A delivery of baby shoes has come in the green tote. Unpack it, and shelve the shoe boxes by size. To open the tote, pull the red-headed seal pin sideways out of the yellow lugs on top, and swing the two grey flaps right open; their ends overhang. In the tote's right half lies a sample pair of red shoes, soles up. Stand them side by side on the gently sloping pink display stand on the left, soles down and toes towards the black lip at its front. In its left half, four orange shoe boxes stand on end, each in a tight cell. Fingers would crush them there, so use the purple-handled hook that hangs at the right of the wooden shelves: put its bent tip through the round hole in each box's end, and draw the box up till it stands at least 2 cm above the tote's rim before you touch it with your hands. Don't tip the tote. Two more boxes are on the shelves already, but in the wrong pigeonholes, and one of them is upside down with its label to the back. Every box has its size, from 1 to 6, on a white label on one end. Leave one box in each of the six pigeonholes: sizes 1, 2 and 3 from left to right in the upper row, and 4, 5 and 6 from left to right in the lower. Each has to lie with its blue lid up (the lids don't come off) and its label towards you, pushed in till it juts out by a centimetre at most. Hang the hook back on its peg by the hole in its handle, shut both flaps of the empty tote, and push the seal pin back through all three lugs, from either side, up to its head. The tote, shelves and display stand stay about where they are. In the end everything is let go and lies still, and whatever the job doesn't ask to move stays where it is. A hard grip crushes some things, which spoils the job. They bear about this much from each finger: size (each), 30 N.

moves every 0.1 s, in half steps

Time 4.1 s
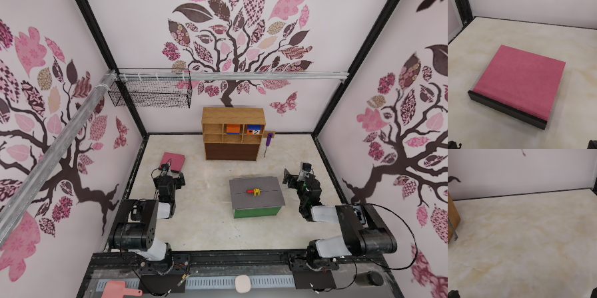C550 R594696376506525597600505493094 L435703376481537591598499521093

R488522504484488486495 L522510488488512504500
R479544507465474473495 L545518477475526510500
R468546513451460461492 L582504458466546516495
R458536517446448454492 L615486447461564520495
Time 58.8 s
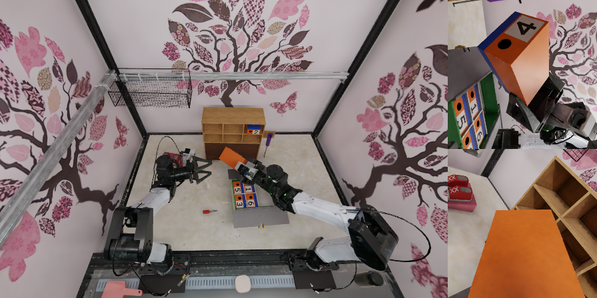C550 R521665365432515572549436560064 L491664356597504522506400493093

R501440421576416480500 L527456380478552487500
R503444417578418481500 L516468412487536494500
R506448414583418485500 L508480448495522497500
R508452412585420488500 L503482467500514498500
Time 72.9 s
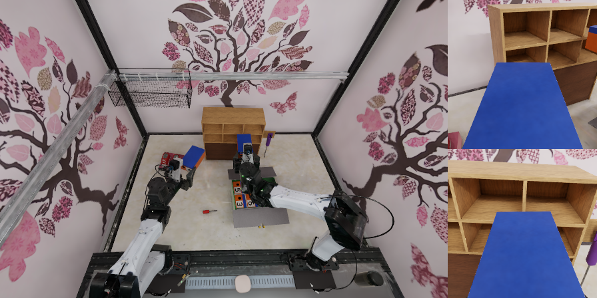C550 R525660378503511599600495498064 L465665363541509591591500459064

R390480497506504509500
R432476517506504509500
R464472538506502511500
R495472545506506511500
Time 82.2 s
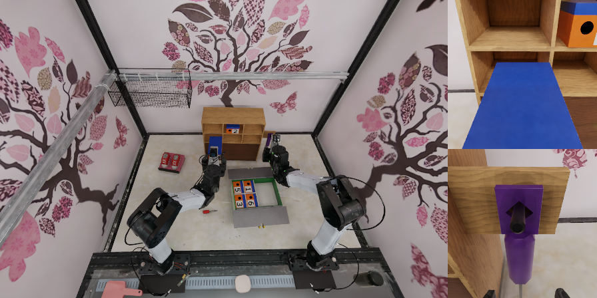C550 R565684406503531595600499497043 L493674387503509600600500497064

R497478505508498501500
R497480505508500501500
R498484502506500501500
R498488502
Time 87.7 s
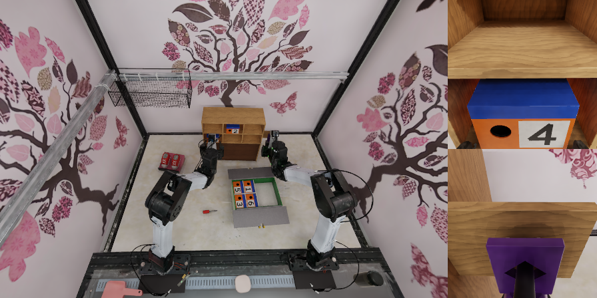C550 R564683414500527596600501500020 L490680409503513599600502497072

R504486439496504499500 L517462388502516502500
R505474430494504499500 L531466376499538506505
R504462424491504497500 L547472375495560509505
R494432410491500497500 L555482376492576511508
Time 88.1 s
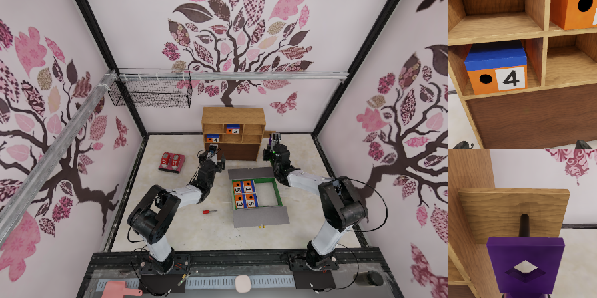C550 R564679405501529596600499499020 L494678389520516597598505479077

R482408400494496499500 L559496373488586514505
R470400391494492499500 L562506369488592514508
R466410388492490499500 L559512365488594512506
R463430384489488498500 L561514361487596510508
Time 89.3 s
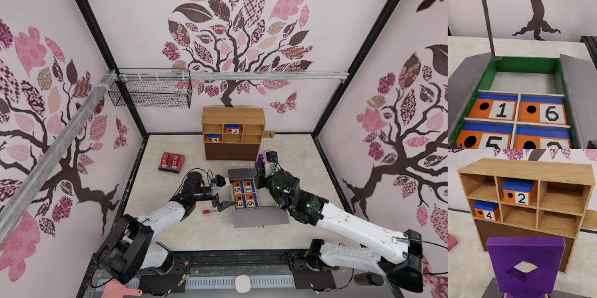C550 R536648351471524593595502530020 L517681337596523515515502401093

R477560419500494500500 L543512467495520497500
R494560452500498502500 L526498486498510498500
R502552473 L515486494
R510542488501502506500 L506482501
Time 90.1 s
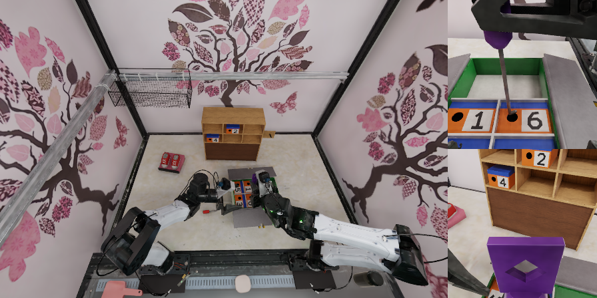C550 R533664342468527591594498534020 L521682334597522508508501400093

R505498495 L502492500
R507500495 L501498496
R507502495 L499498496
R507502495 L499498496
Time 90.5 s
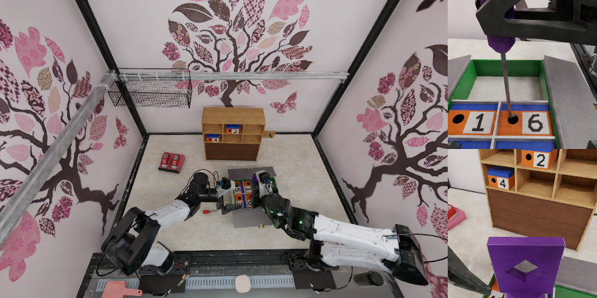C550 R533664342468526591594499534020 L521682334597522508508500400093

R506498497 L499498496
R504496497 L500496498
L500496498
L500496498
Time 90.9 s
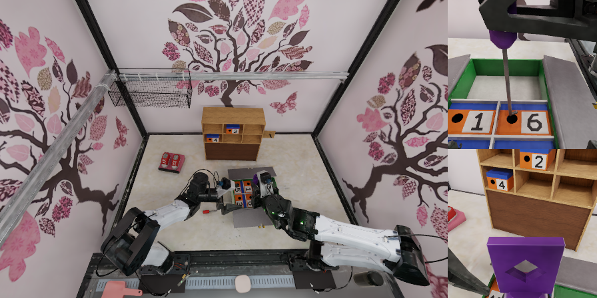C550 R534663342468525591594499533020 L521682334597522508508499400093

hold
hold
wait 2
R500502500
R498504498502500502500
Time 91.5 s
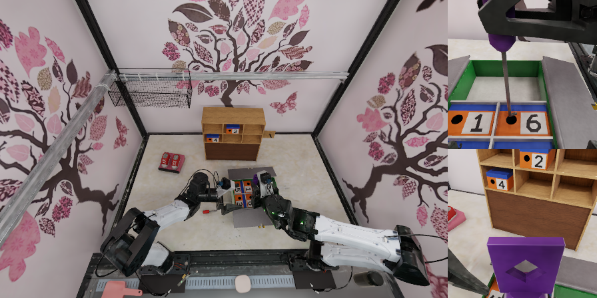C550 R534664342468525591594500533020 L521682334597522507508500400093

R498504498
hold
R498496502
R498496502
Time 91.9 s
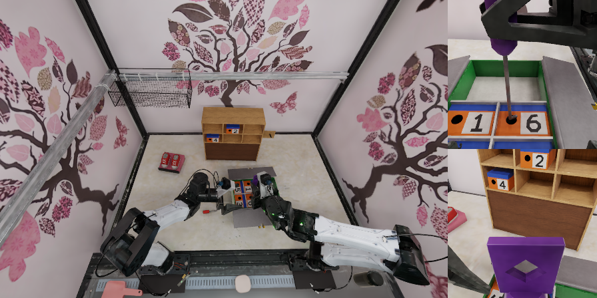C550 R533664342468524592594500533020 L521682334597522507508500400093

hold
hold
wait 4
R501506504
R501512506502500502500
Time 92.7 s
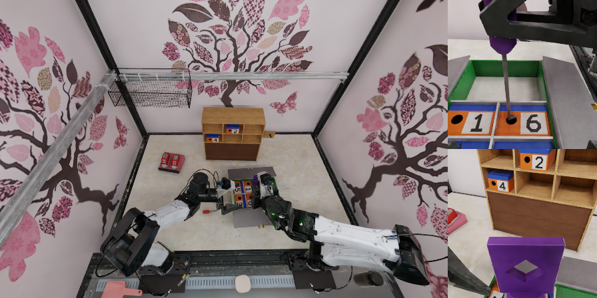C550 R533664342468524592594501533020 L521682334597522507508500400093

R503524506502500500500
R502538502500500498500
R500528502
R500514502
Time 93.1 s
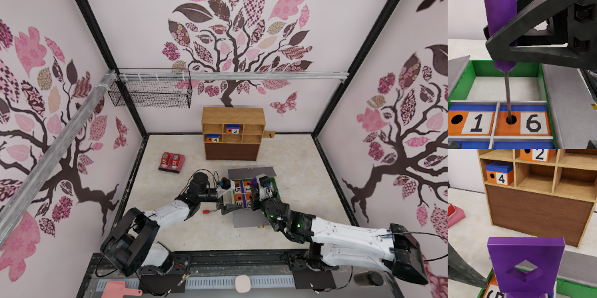C550 R533668342468524592594500533020 L521682334597522507508500400093

R503504495
R508504489500502500500
R508502485
R507498481500500500500
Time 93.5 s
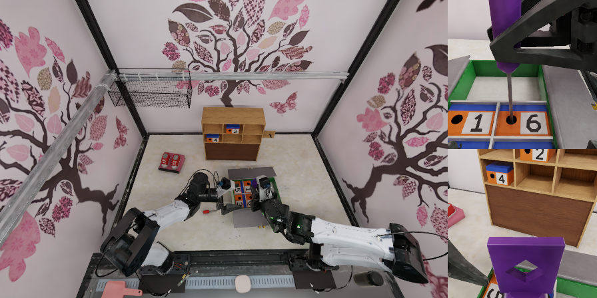C550 R533668340468523592594499533020 L521682334597522507508500400093

R508498487
R509502492
R512502498497500496500
R512502498495500493500
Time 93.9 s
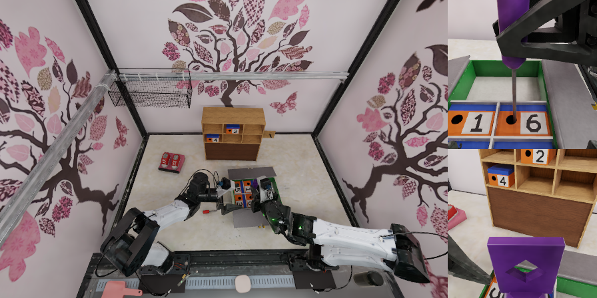C550 R534668340468523592594499533020 L521682334597522507508500400093

R510480498495500493500
R508460499495500493500
R504432501
R506416501498500500500
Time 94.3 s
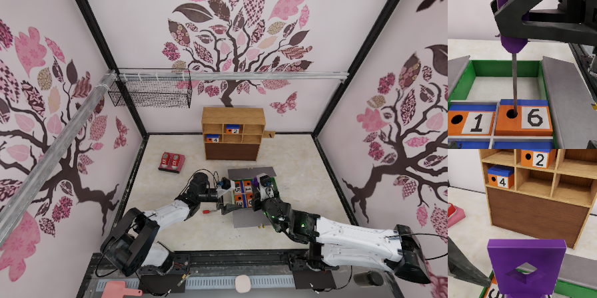C550 R534662340469525592594497533020 L521682334597522507508500400093

R506418501501500504500
R509428503501500508500
R509456503
R506472501
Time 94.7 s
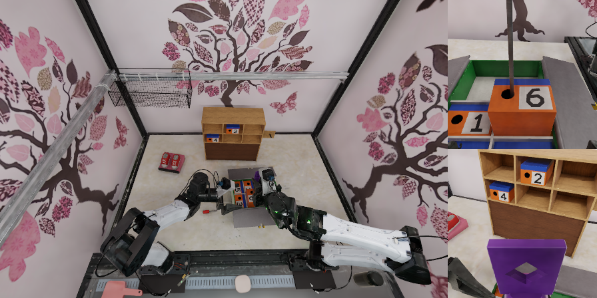C550 R534654340469524592595498533020 L521682334597522507508500400093

R506478499
R504478499
R504476501
R504474501501498506500
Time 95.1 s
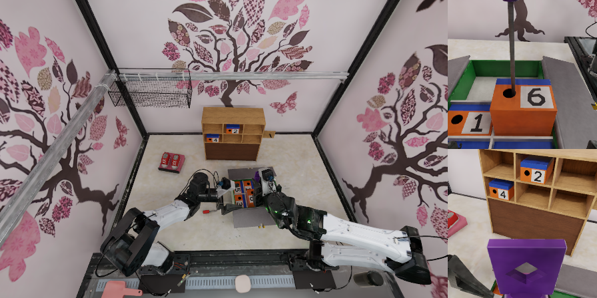C550 R534654340469525592594498533020 L521682334597522507508500400093

R504476501501500506500
R502482500
R500494500
hold
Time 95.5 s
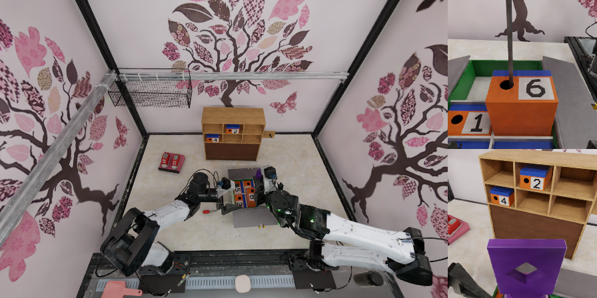C550 R534651340468524592594500533020 L521682334597522507508500400093

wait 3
L521500507501496496500
L541500514503492493500
L566506518503492493500
L576512522501492494500
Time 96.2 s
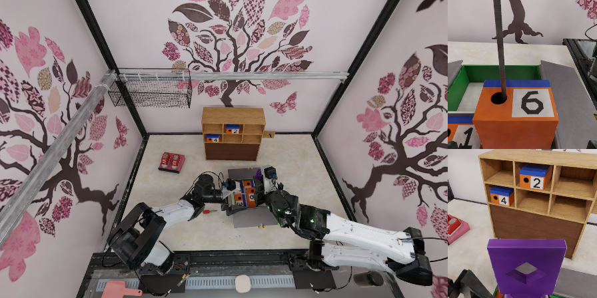C550 R534651340468524592594500533020 L528683333598521506506499400093

L566510520501494496500
L551510514502496498500
L527504514504494497500
L512502512504494497500
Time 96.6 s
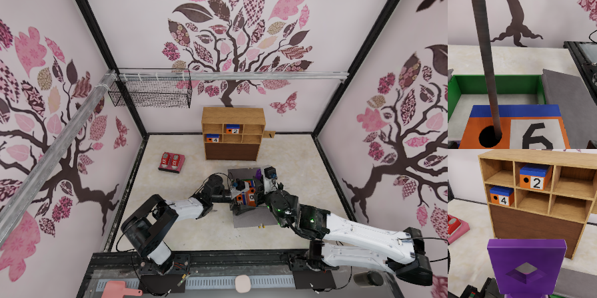C550 R534651340468524592594500533020 L536684334598520505506499400093

L504504512502494498500
L504506510
L503508508500496500495
L503510508500496502495
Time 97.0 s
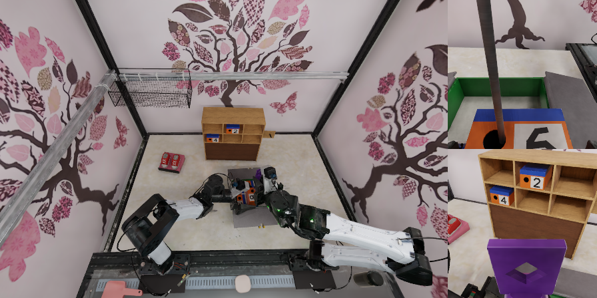C550 R534651340468524592594500533020 L536684335598519507507500400090

L501508506500496502492
L501504504500498500492
L500502502500498500492
L500502500500500500492
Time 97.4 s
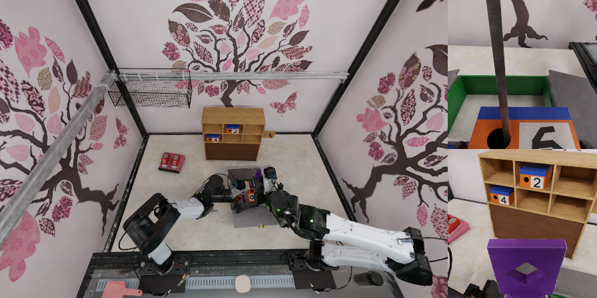C550 R534651340468524592594500533020 L536685336598519508508500400078

L500500500500500500492
L500500500500500500492
L500500498500500500492
L500500498500500500492
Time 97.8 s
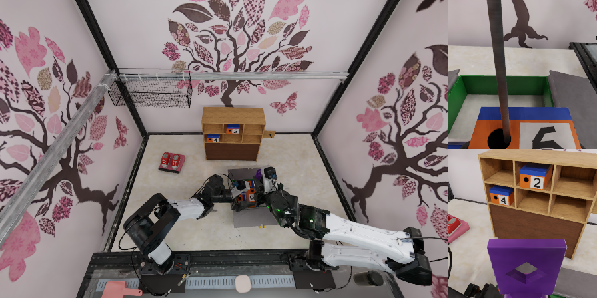C550 R534651340468524592594500533020 L536685335598519508508500400066

L500500498500500500492
L498500500500500500492
L498500500500500500492
L498500500500500500495
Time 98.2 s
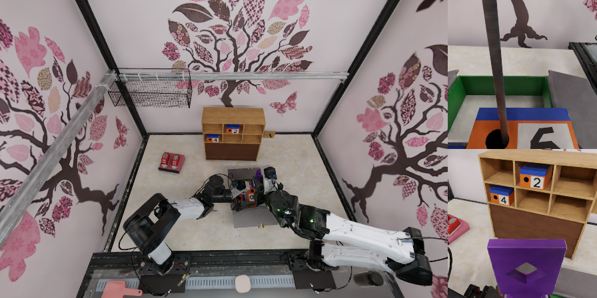C550 R534651340468524592594500533020 L536685335598519508508500400064

L500500500500500500495
R496502503500498500500 L500500500500500500506
R491506508502496502500 L500500500
R490508512
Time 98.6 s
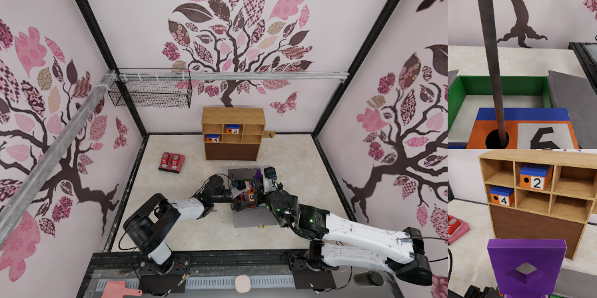C550 R534652341468523592594501533020 L536685335598519508508500400064

R488510516
R491510518500498498500
R493510519
R494508513
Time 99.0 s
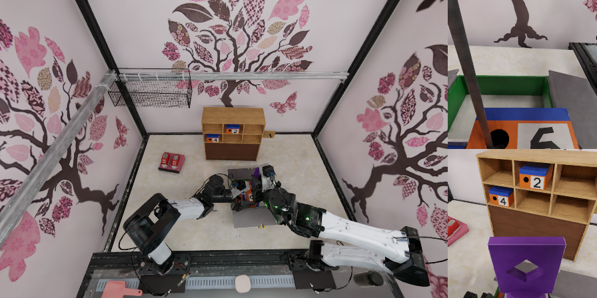C550 R533653343468524592595501532020 L536685335598519508508500400064

R495504509
R497500505
R497500505
R496494503499498496500
R498488498
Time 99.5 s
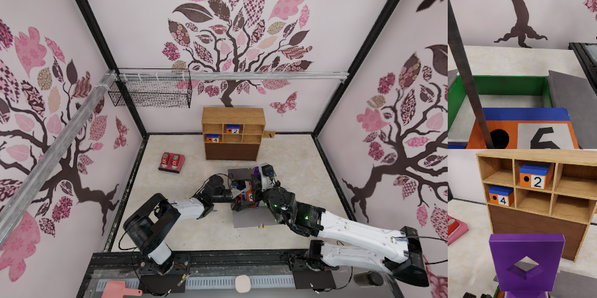C550 R533653343468524592594500533020 L536685335598519508508500400064

R500476498
R501462496
R499448496
R499444494500498500500
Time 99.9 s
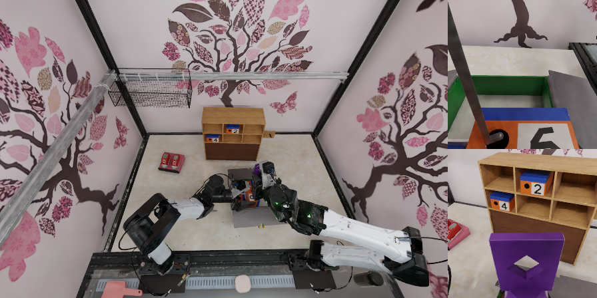C550 R533648344468523592594501533020 L536685335598519508508500400064

R499460494
R503486495
R503504495497500492500
R503506495497500492500
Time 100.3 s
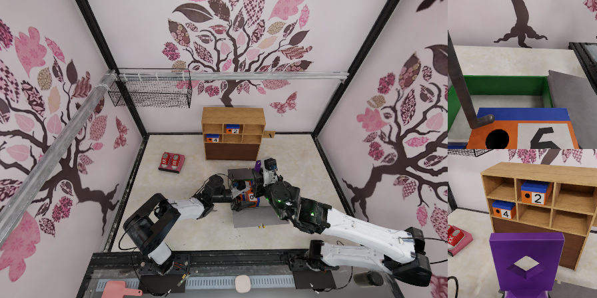C550 R533644344467522592594502533020 L536685335598519508508500400064

R501504496497500494500
R501502496497500494500
hold
R502496498
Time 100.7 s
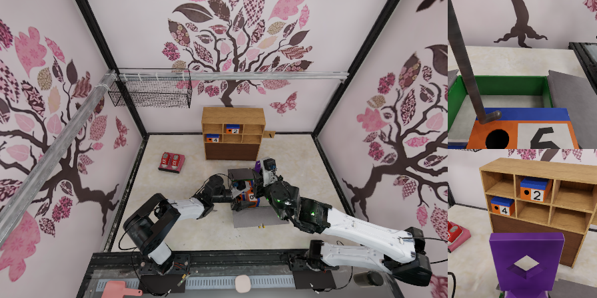C550 R533645343468524592594500533020 L536685335598519508508500400064

hold
hold
hold
hold
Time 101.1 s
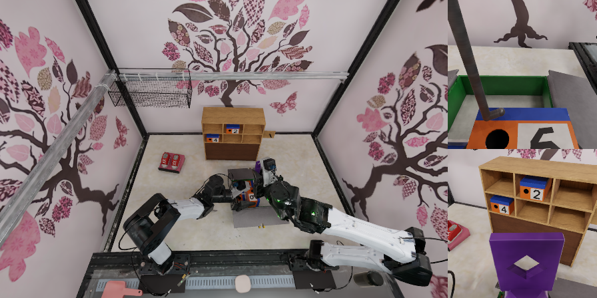C550 R533645343468524592594500533020 L536685335598519508508500400064

hold
R514500500500496498500
R530502499499492494500
R571498499497488494500
R603498498497486494500
R619506495497484492500 L498490498497500505500
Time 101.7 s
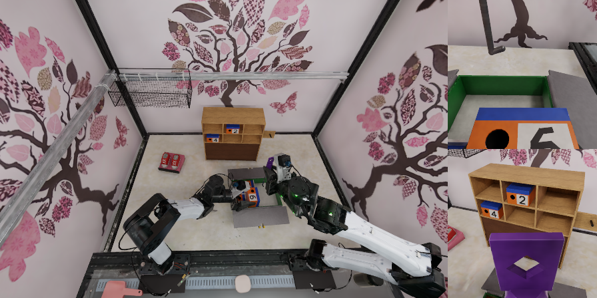C550 R546640344468522592594501533020 L536685335598520508508500400064

R610518491496480490500 L495480497495500507500
R596530493494480489500 L497446494495502507500
R584538495492480489500 L497406494
R562534498493486493500 L491384491500504502500
